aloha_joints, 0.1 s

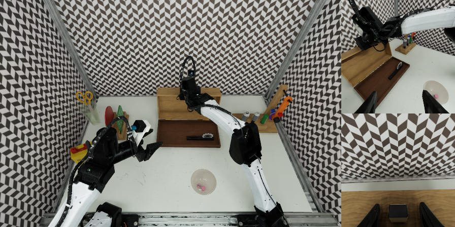R joints 31 136 127 -22 29 17, 598 -30 204, 88 -2 -47, -2 -100 0, 54. L joints -20 44 45 -17 34 11, 236 125 305, 56 -79 -26, -82 -58 -1, 64. Camera -119 57 879, 63 1 -77, 0 -100 -2
[-0.344, 0.770, 0.780, -0.302, 0.585, 0.193, 0.68, 0.542, 2.381, 2.223, -0.388, 0.504, 0.296, 0.57]

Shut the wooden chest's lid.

[-0.344, 0.770, 0.780, -0.302, 0.585, 0.193, 0.68, 0.542, 2.381, 2.223, -0.388, 0.502, 0.295, 0.52]
